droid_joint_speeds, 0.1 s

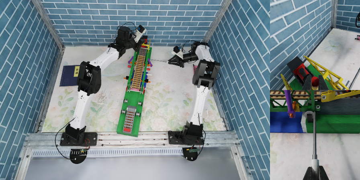R joints -12 145 128 -76 -59 -95, 501 -260 101, 14 85 -51, 99 -17 0, 12. L joints -27 139 122 -4 24 16, 578 -66 221, 59 -75 -31, -81 -58 -14, 12. Camera -171 13 890, 49 -3 -87, -1 -100 2

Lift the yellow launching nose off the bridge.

[0.00, 0.00, 0.00, 0.00, 0.00, 0.00, 1.00, -0.01, -0.14, 0.01, 0.10, 0.02, 0.01, 1.00]
